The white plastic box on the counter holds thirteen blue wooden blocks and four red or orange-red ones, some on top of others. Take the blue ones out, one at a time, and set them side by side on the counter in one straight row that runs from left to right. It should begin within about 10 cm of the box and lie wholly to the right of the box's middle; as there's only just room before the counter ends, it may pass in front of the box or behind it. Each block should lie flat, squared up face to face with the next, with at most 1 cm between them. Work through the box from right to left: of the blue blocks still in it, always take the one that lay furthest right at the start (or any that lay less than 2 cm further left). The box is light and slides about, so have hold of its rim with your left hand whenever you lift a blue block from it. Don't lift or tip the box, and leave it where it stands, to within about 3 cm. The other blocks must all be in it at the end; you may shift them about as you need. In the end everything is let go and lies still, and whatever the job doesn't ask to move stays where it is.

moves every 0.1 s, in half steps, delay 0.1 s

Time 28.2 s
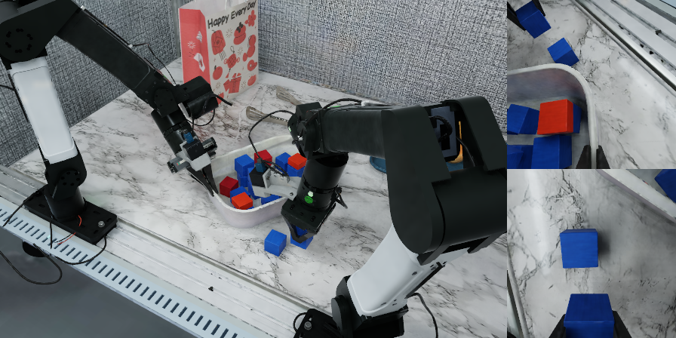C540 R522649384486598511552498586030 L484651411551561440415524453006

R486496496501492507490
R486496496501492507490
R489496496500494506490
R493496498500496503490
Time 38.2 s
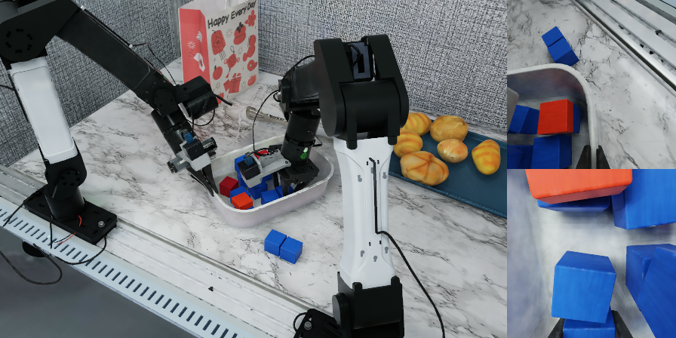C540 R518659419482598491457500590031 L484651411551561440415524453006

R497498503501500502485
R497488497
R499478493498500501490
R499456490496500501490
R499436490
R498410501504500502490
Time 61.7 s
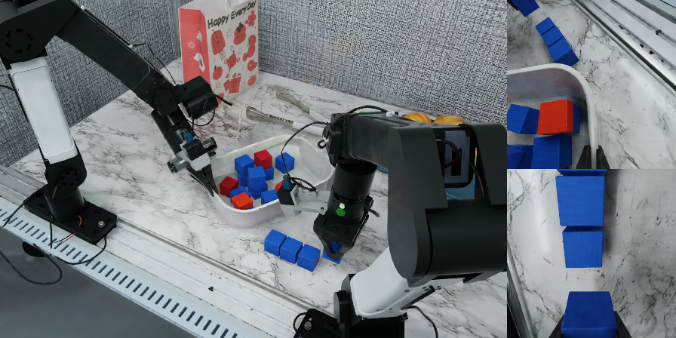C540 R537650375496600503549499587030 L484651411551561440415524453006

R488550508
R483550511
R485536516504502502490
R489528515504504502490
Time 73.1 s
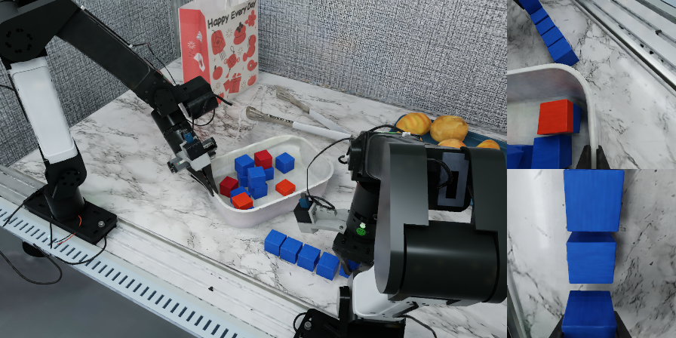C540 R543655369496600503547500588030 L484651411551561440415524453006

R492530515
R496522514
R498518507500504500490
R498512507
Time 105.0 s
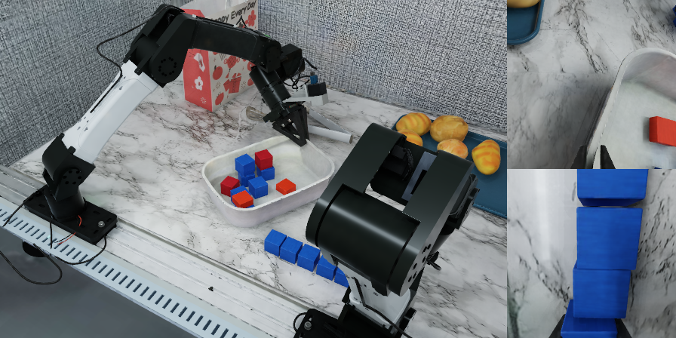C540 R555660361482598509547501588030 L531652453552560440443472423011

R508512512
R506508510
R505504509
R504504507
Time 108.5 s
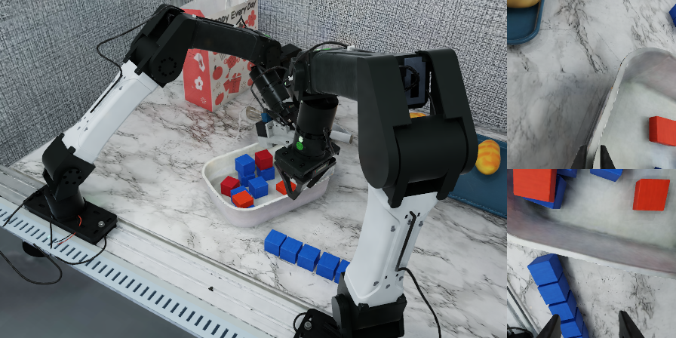C540 R520637403492600505574503568044 L531652453552560440443472423011

R442490604497544490500
R442492596498538491500
R452492583502528493500
R461494572503522495500
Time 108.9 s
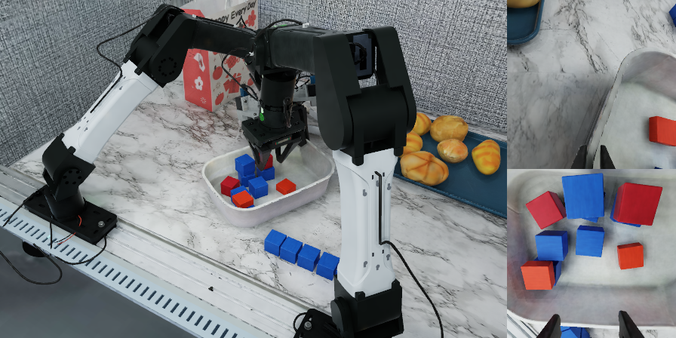C540 R506636422494600504586503552044 L531652453552560440443472423011

R485508541503514495500
R500524521502510493500
R510532505501506492500
R510534505501502492500
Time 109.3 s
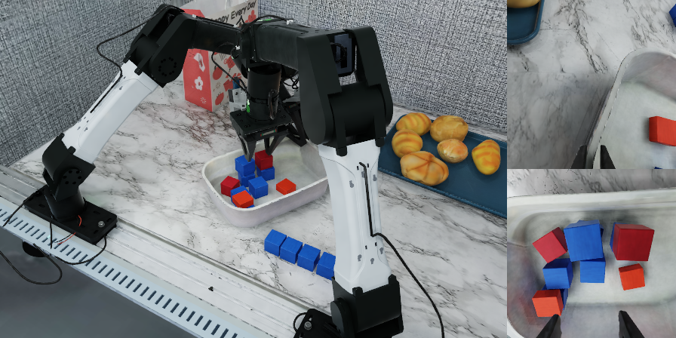C540 R504638425495600503588503547044 L531652453552560440443472423011

R508526509502502493500
R506516513503500495500
R506512513506500495500
R506510513506500495500
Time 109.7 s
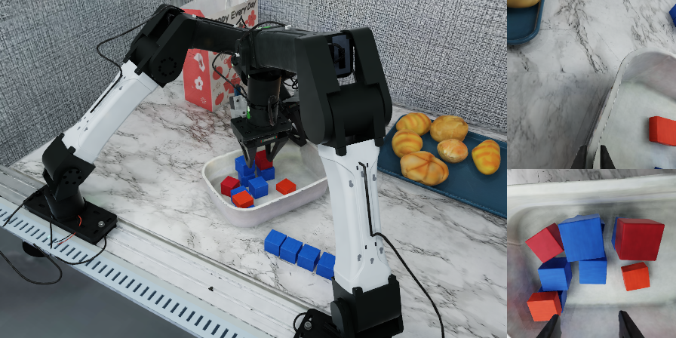C540 R504640425495600502589503546044 L531652453552560440443472423011

R508508512503500495500
R506504513503500495500
R505504512505500496500
R503502513
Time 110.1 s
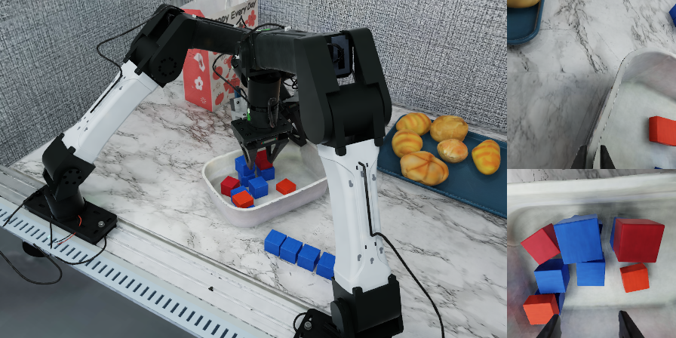C540 R504642425497600502589501546044 L531652453552560440443472423011

R501498510
R501498504
hold
hold
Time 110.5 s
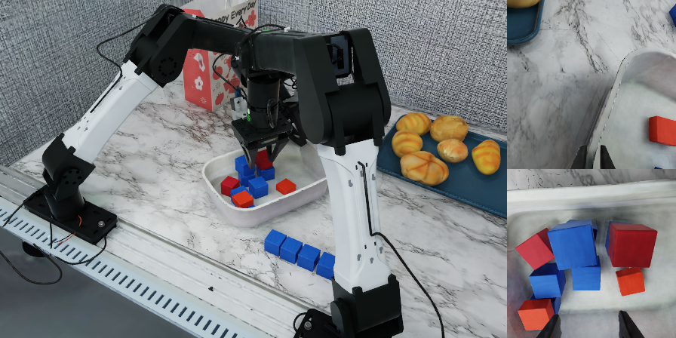C540 R505642426498600504589500546044 L531652453552560440443472423011

hold
R495524504501498502500
R491550508504498502500
R494572502
R498584494497498500500
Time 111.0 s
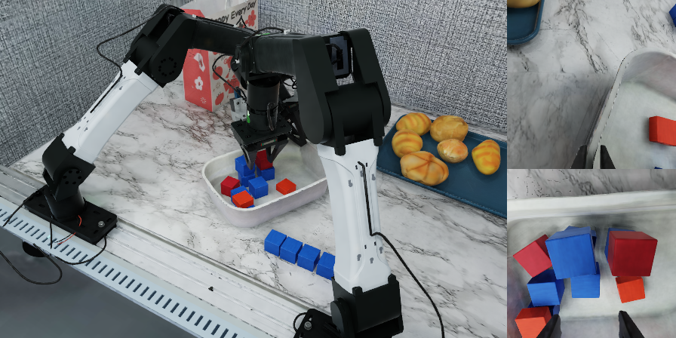C540 R504646427497600506589500546044 L531652453552560440443472423011

R497568497
R494550502
R494536502
R496532498
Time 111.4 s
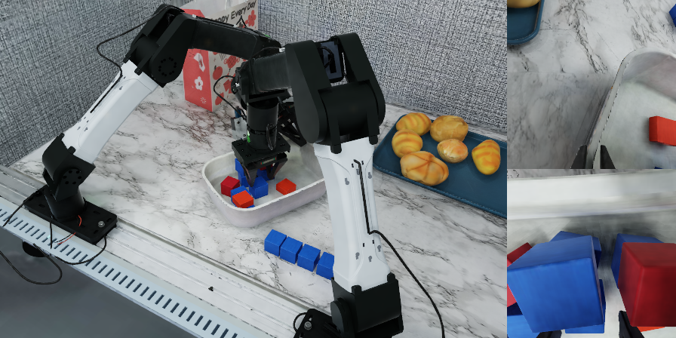C540 R504655427498600505589500546044 L531652453552560440443472423011

R498532494
R499532490496498498500
R499524490
R499518490
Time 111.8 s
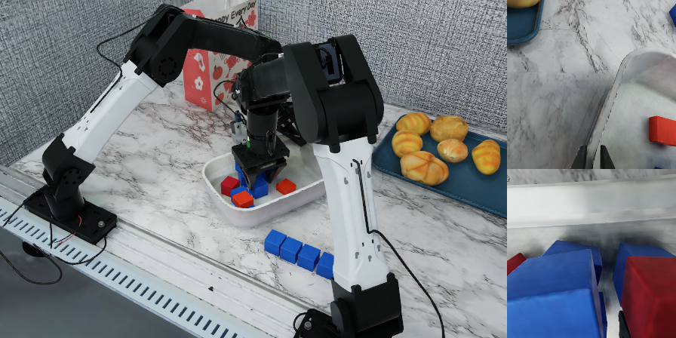C540 R504658427497600506589500546044 L531652453552560440443472423011

R499512490
R501510489
R501510489
R502510490
R502508493
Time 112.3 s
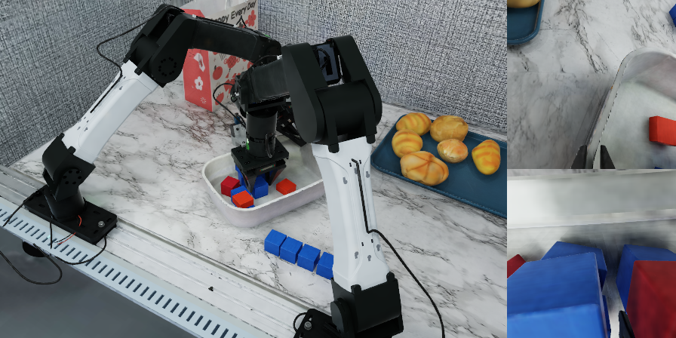C540 R504659426498600505588500547044 L531652453552560440443472423011

R502504496
hold
hold
hold
R500500500500498500472
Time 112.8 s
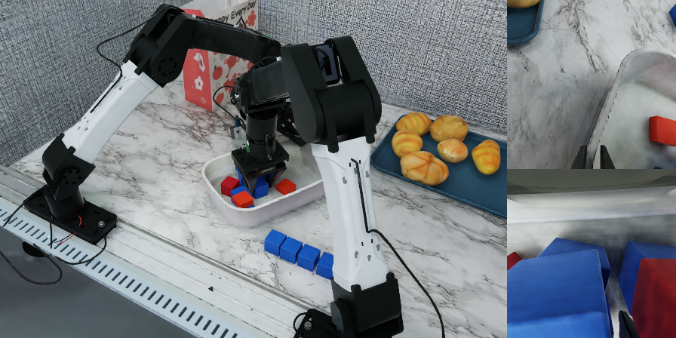C540 R504660426498600504588500547044 L531652453552560440443472423011

R500500500500500500472
R500500500500500500485
R500500500500500500486
R500500500500500500486
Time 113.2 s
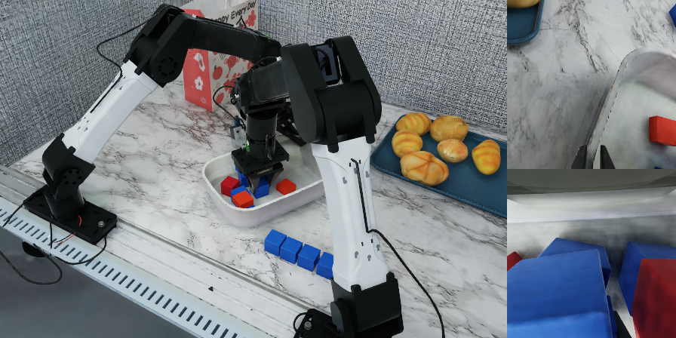C540 R504660426498600504588500547030 L531652453552560440443472423011

R500500500500500500486
R502490496
R504480492496500498490
R504460489
R504440489
R500410500
R496384508505500503490
R518374490510496505490
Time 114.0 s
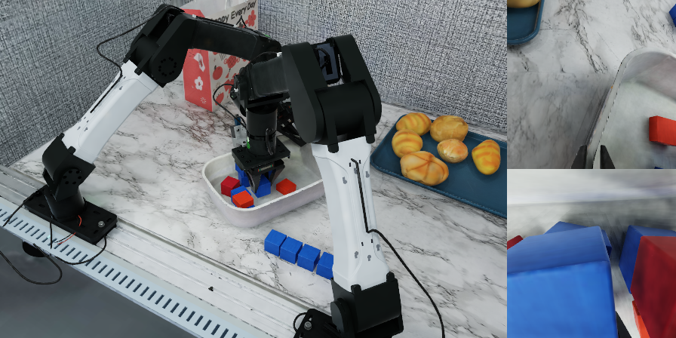C540 R504654425500600500588500547030 L531652453552560440443472423011

R540378461512490505490
R572410421508484504490
R591444400504480502490
R603472389500474500490
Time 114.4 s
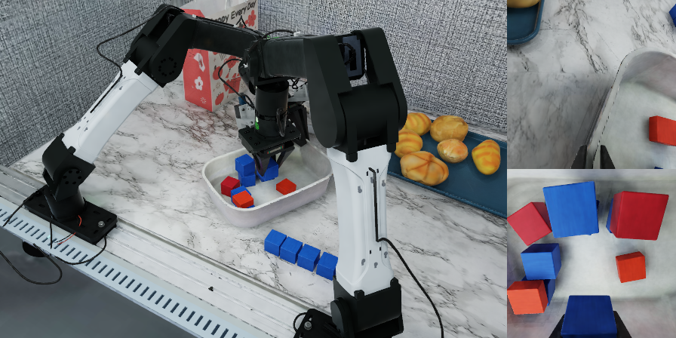C540 R513641415498600504585499552030 L531652453552560440443472423011

R601482391501468502490
R601480391503462503490
R600478392507458505490
R596480390507456505490
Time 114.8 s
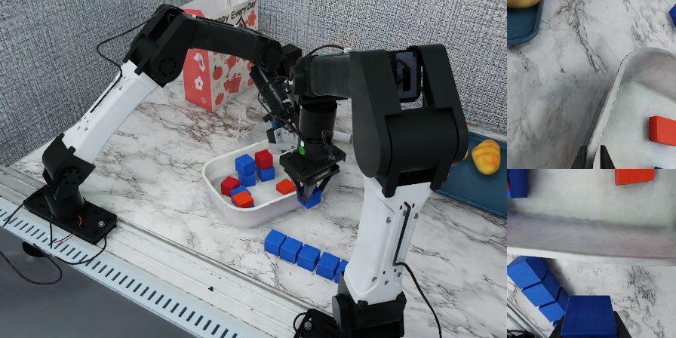C540 R531641396499600501578500563030 L531652453552560440443472423011

R595484386504454505490
R590486390504454505490
R584490395501454504490
R572496405501456504490
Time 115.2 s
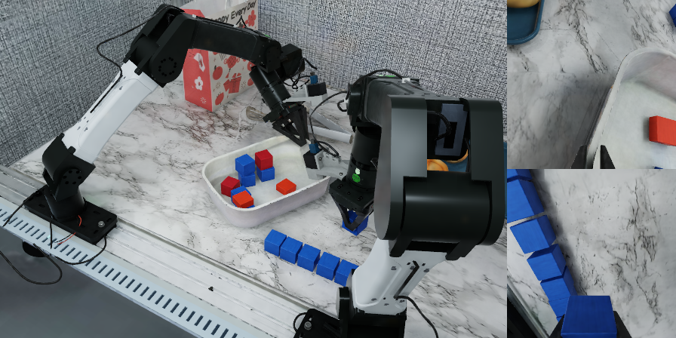C540 R549640379499600503568498573030 L531652453552560440443472423011

R561502411501456504490
R554508418501460504490
R549512425503462503490
R544514437503466503490
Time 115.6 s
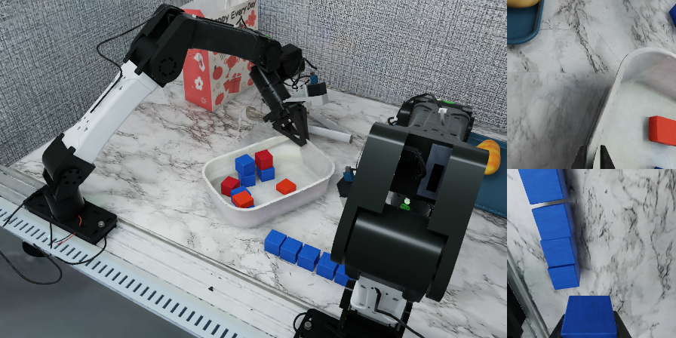C540 R562642365499600502559499580030 L531652453552560440443472423011

R538516446504470502490
R521524469505474503490
R505530488507480502490
R493528501507484502490
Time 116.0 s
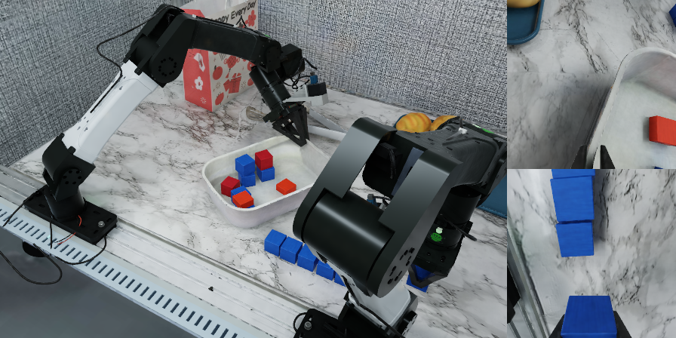C540 R567646357497600500552501586030 L531652453552560440443472423011

R493524504505490503490
R495510507505496503490
R495502507
R494498505
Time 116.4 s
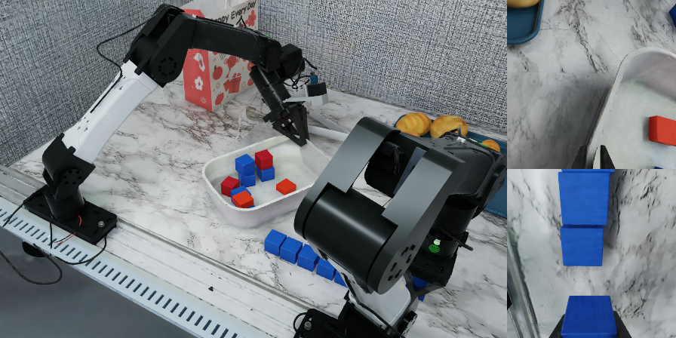C540 R567650357497600500548501588030 L531652453552560440443472423011

R493496504
R491496502
R491496502
R491496502
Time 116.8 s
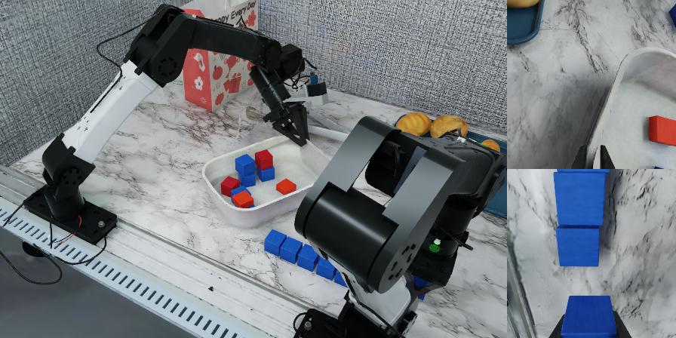C540 R567650357497600501548500588030 L531652453552560440443472423011

R493496501
R493498498
R495498497
R497500497
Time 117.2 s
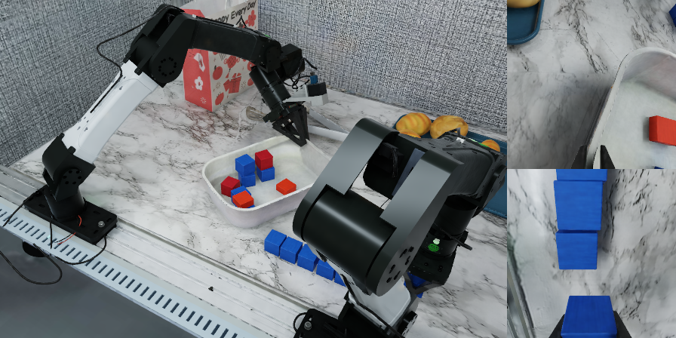C540 R566649358496600503548499588030 L531652453552560440443472423011

hold
hold
hold
R500520500500500497490
R498538501502500496490
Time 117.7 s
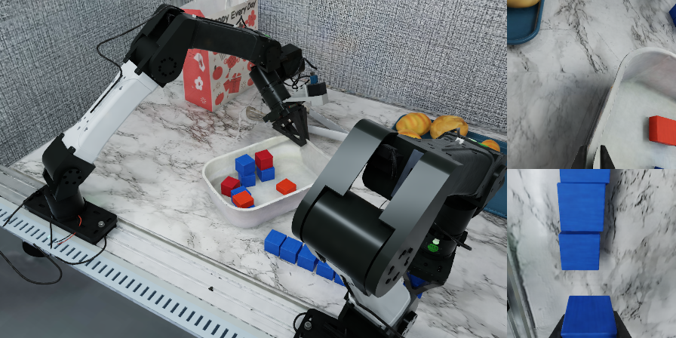C540 R566650357495600502548500588030 L531652453552560440443472423011

R495550504
R498548513503500495490
R504538517505502493490
R510532518505504493490
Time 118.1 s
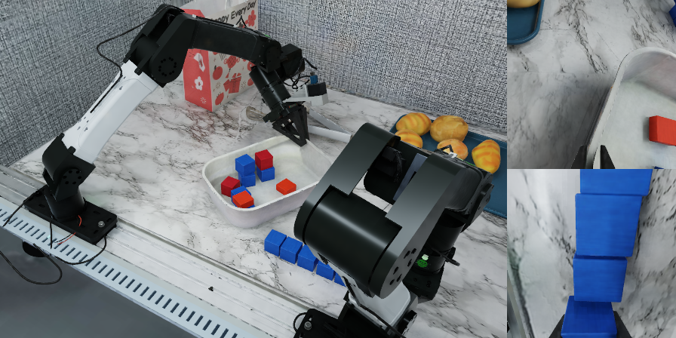C540 R562658356494600501546502589030 L531652453552560440443472423011

R512522514505506493490
R510518512503504495490
R509510511503504495490
R511506509
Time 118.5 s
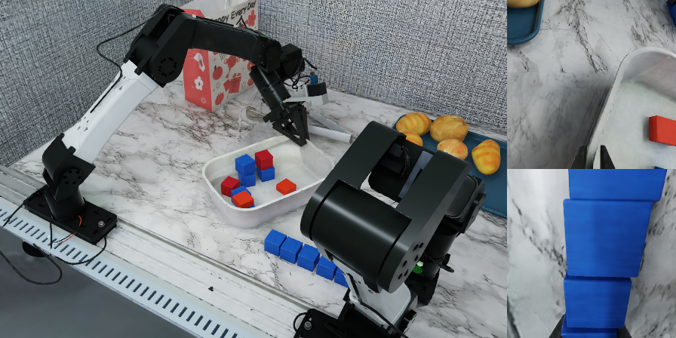C540 R562661356495600502547501588030 L531652453552560440443472423011

R509504508
R509502508
R509504508
R509502508
R509502508
R508502506
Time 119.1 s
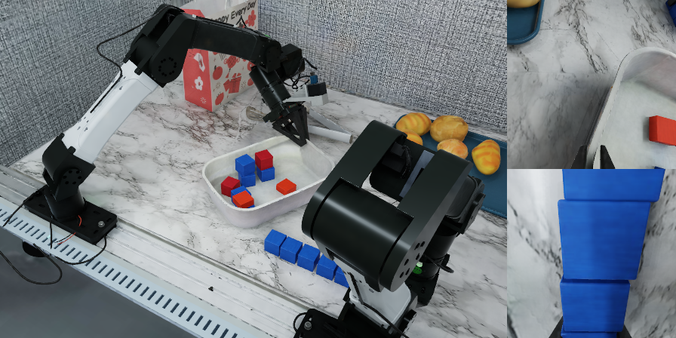C540 R562661356495600502548501588030 L531652453552560440443472423011

R508502506
R505502503
R505502503
R505502503
R505502503
R505502503
R505502503
R505502503
R505502503
R505502503
R505502503
R505502503502498499515
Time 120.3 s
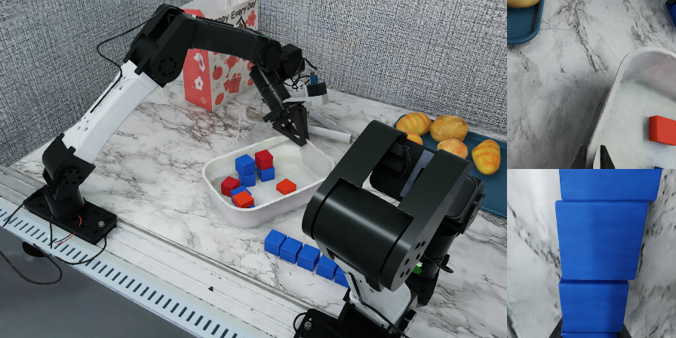C540 R562661357495600502549501587030 L531652453552560440443472423011

R505502503502498499515
R505502503502498499512
hold
R495498494
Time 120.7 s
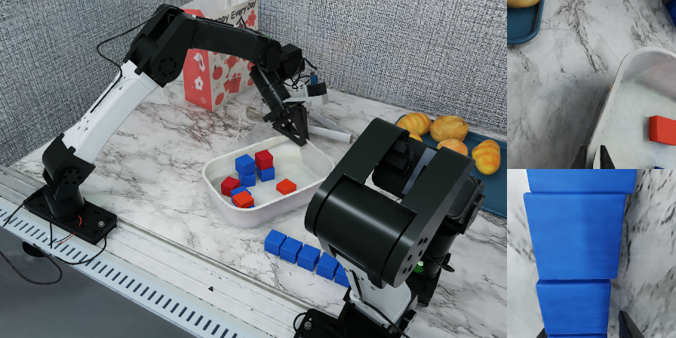C540 R564661358497600504549498587044 L531652453552560440443472423011

R494498492
R486476486494498505500
R479452478489498509500
R477418498494502505500
R481396521503504500500
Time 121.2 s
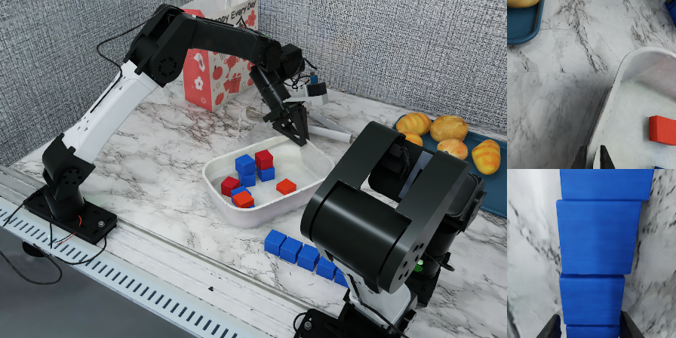C540 R563657357495600502548501588044 L531652453552560440443472423011

R457412539504510502500
R436438541501518504500
R415464546498524510500
R416470553501532510500
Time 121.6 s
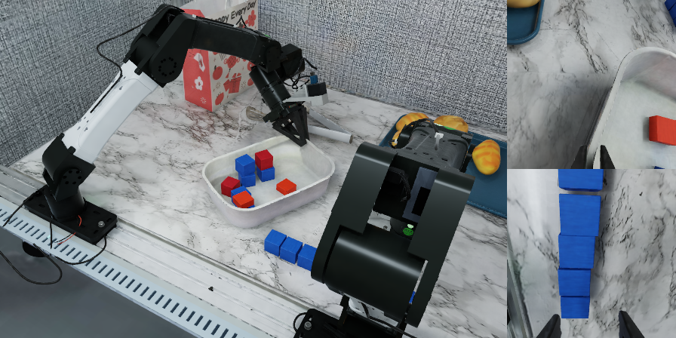C540 R554646365497600504544498590044 L531652453552560440443472423011

R415468567505540512500
R411466578508546512500
R397462592510550512500
R386458604513554512500
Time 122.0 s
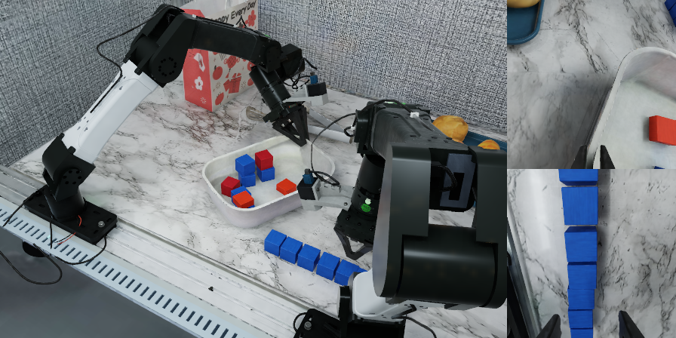C540 R540642374494600504552500585044 L531652453552560440443472423011

R374458614514558514500
R371460620516560515500
R371466623514558514500
R372470624516556513500
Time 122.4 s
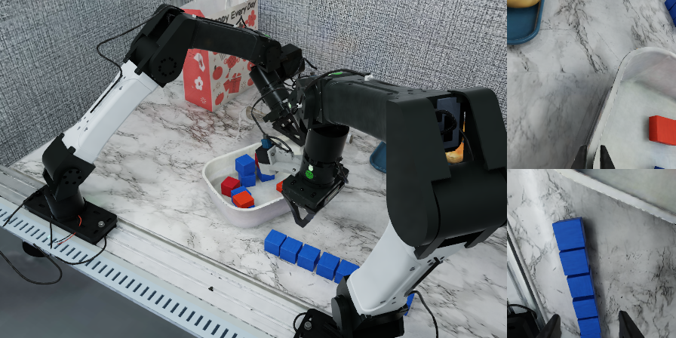C540 R519638389491599508567500574044 L531652453552560440443472423011

R383474615515550511500
R393476606513544510500
R413478589513534510500
R427482580513526510500
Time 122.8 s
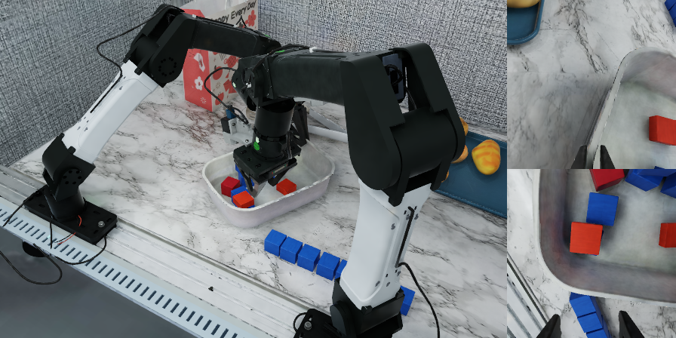C540 R501636404490599512578500562044 L531652453552560440443472423011

R456500553511518507500
R476516536510514505500
R490522522507510502500
R493526516506508500500
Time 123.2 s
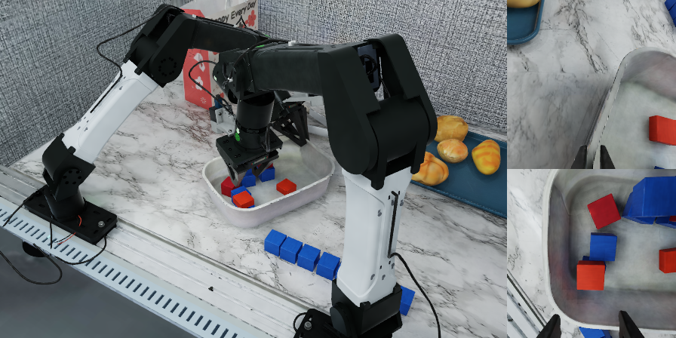C540 R497637408489598515582501557044 L531652453552560440443472423011

R492520515506506500500
R492512515507504502500
R491504518507504502500
R491502518507504502500
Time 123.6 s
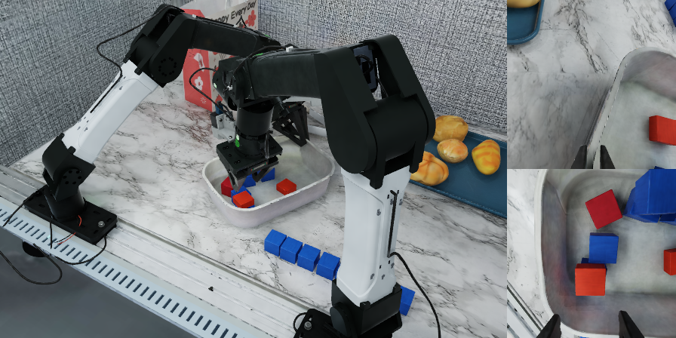C540 R497640408490598514582500557044 L531652453552560440443472423011

R493500516507504502500
R493500516505504503500
R493500514
R495502510
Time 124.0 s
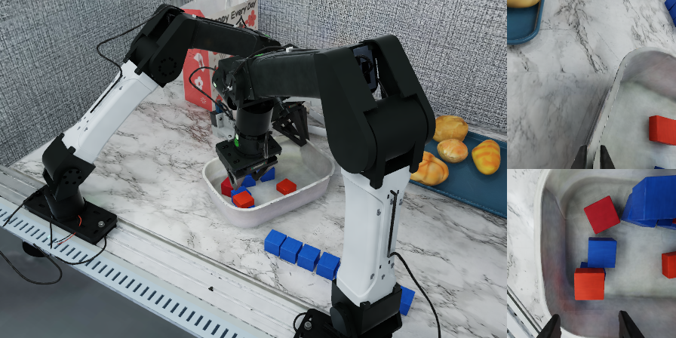C540 R497640409489598517583500556044 L531652453552560440443472423011

R497500505
R498498504
hold
hold
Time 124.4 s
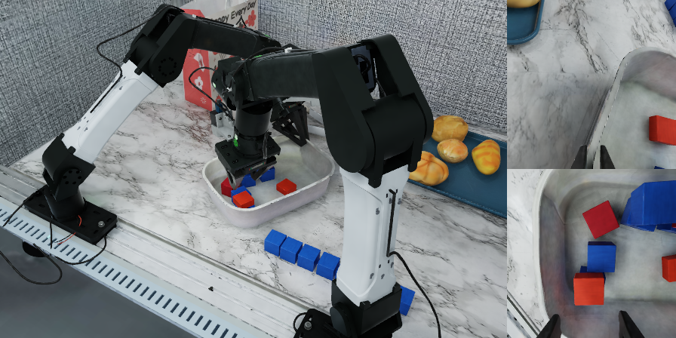C540 R496640410489598517584500555044 L531652453552560440443472423011

R497516505503498500500
R493536511
R495554507
R499564498
R500548497
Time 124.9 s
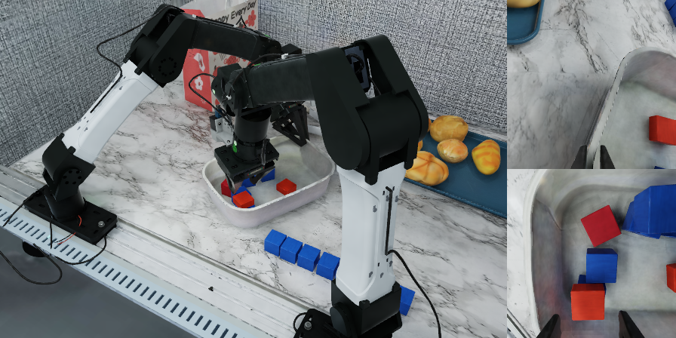C540 R496647410489598517583500555044 L531652453552560440443472423011

R497530500501498502500
R495518504
R498516501
R502518496
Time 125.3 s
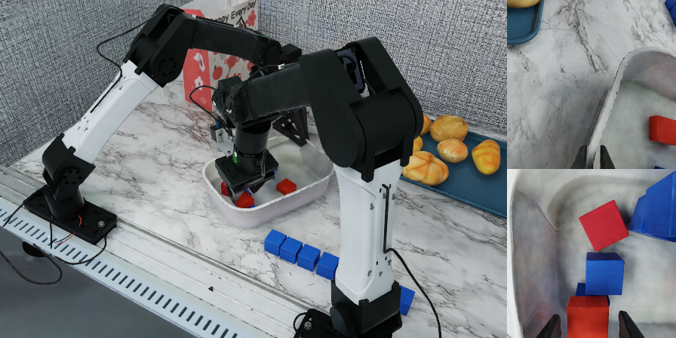C540 R496650411488598518583500555044 L531652453552560440443472423011

R502518493497498497500
R502514493
R502512493
R503508495
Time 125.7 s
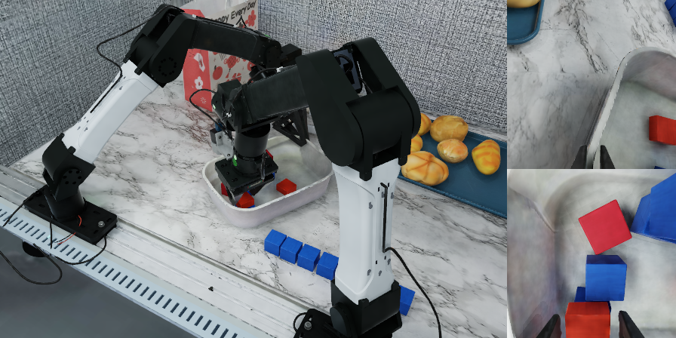C540 R496652411489598518583499555044 L531652453552560440443472423011

R503506495
R503506495
R503506495
R503506495
R503506495
R502504496
hold
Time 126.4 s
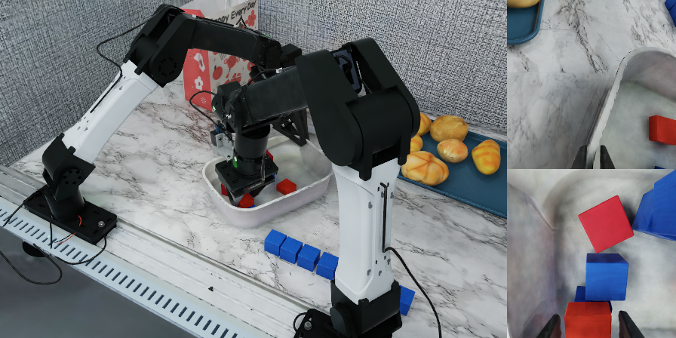C540 R496652410489598517583499555044 L531652453552560440443472423011

hold
hold
R500500500500498500472
R500500500500498500472
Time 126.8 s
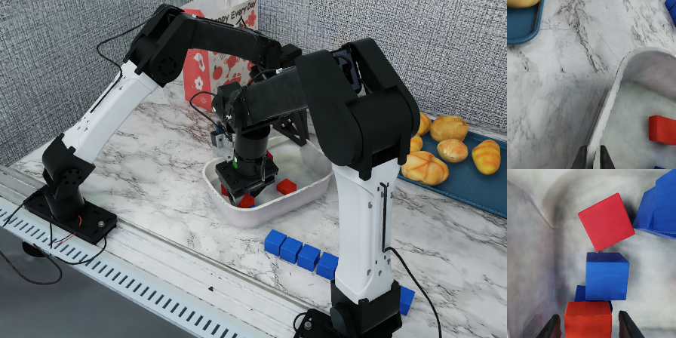C540 R496652410489598517583499555031 L531652453552560440443472423011

R500500500500498500485
R500500500500498500487
R500500500500500500487
R500500500500500500487
